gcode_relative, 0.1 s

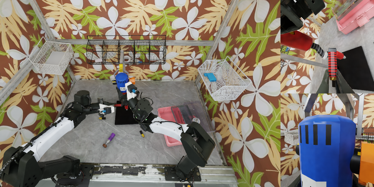R 354 36 352, 79 55 28, 57 -82 -1, 62. L 305 91 239, 42 -84 -35, -69 -4 -72, 13. Camera -127 -66 871, 64 1 -77, 2 -100 0

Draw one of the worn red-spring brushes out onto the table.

T1 G91 G1 X0.0 Y0.0 Z0.0 A0.0 B0.0 C0.0 S50.3
T2 G91 G1 X-8.5 Y-7.1 Z-22.4 A0.8 B6.2 C-0.1 S10.3
